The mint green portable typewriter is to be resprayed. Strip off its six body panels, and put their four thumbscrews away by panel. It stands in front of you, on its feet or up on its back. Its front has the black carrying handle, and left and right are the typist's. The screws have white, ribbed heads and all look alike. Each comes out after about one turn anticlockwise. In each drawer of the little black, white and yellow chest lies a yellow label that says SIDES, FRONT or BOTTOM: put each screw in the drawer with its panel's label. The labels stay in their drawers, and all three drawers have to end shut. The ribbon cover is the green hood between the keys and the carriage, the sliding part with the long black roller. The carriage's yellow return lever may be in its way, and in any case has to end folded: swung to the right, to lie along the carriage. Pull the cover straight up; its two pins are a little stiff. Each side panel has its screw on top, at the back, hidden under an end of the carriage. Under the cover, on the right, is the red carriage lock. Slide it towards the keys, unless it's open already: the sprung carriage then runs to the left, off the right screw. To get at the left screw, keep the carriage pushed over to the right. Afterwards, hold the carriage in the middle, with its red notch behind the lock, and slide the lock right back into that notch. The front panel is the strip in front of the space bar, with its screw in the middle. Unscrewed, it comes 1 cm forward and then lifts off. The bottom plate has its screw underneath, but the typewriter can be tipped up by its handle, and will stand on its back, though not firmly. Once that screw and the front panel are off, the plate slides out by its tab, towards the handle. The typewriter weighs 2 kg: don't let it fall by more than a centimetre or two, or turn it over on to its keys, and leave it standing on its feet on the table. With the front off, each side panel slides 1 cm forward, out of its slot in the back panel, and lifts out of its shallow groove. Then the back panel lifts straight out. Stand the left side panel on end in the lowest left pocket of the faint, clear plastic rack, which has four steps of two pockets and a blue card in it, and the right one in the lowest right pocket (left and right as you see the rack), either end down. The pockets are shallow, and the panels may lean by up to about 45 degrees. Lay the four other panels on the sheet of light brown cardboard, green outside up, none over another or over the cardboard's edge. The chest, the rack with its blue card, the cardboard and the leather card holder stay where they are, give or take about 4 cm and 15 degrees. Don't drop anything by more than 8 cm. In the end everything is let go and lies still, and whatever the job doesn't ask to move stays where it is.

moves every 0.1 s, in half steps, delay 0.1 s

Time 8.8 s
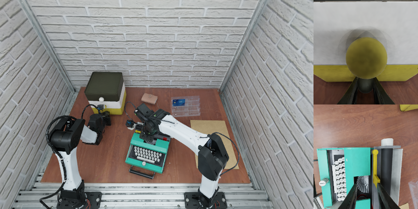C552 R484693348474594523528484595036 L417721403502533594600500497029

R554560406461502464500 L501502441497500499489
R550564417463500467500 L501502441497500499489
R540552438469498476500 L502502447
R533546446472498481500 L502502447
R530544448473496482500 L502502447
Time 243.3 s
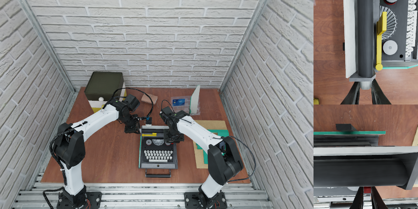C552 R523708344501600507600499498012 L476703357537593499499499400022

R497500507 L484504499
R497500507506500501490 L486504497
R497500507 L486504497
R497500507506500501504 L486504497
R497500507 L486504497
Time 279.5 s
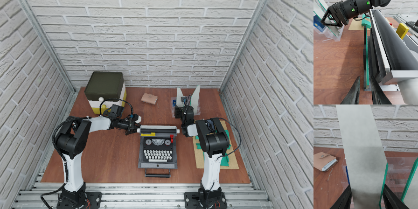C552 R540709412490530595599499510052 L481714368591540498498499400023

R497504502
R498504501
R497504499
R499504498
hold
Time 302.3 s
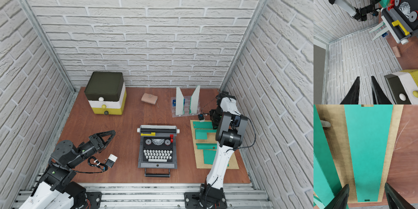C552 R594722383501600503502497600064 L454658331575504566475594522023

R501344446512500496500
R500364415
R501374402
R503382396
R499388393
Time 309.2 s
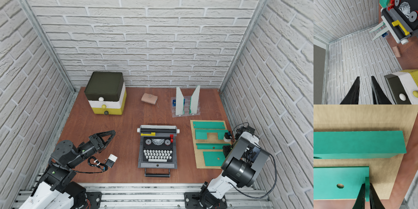C552 R603727328500600500600500499007 L454658331575504566475594522023

R500500500499500498515
hold
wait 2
R503460505514502488500
R501420509527502479500
R488376518525502480500
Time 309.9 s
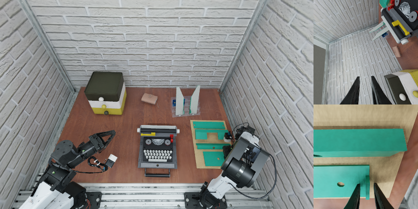C552 R603725328502600501600498499023 L454658331575504566475594522023

R474358523517502486500
R462358529
R455362526
R463410506493506505500
R472458488492508506500
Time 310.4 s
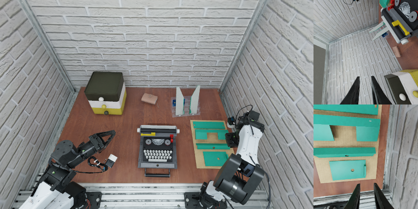C552 R600696337512598515599487501023 L454658331575504566475594522023

R481500476488508508500
R489506484492506506500
R495504493
hold
hold
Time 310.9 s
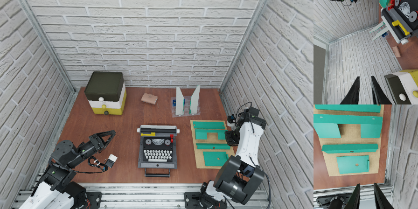C552 R597693334510599511600490499023 L454658331575504566475594522023

hold
hold
hold
hold
hold
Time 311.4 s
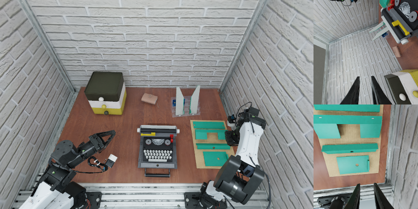C552 R597693334510599510600491498023 L454658331575504566475594522023

hold
hold
hold
hold
hold
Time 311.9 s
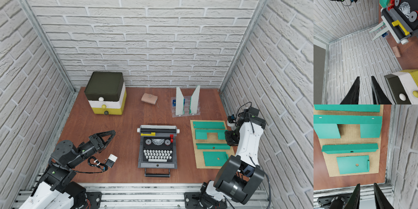C552 R597693334510599510600491498023 L454658331575504566475594522023

hold
hold
hold
hold
hold
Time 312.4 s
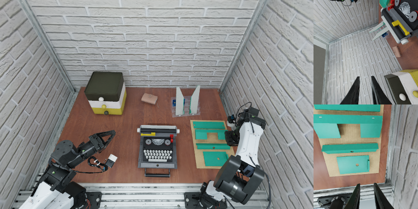C552 R597693334510599510600491498023 L454658331575504566475594522023

done
